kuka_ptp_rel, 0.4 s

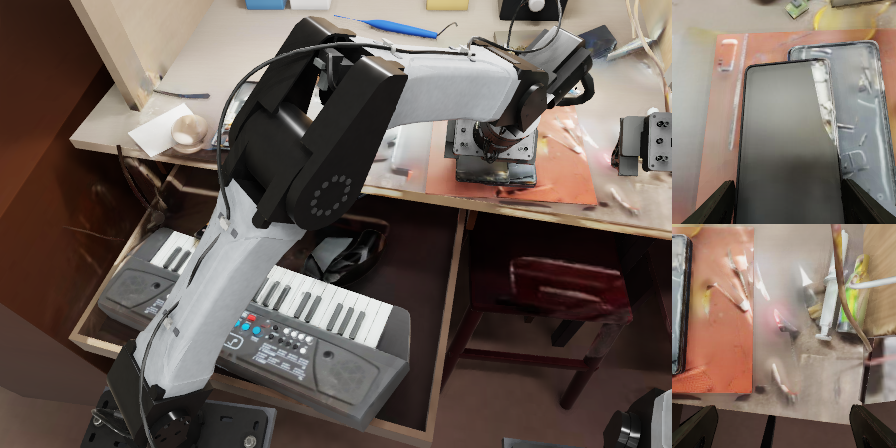R joints -16 92 58 -26 -8 -14, 375 -315 91, 51 0 -86, 0 -100 0, 91. L joints -45 137 110 -37 -24 -38, 445 -114 36, 57 1 -82, -2 -100 -3, 73. Camera -85 -5 560, 57 14 -81, 14 -99 -8

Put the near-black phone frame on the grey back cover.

R: GRIP(91.9)
L: PTP_REL {A1 0.11, A2 0.05, A3 0.05, A4 -0.07, A5 0.11, A6 -0.29}
L: GRIP(62.5)
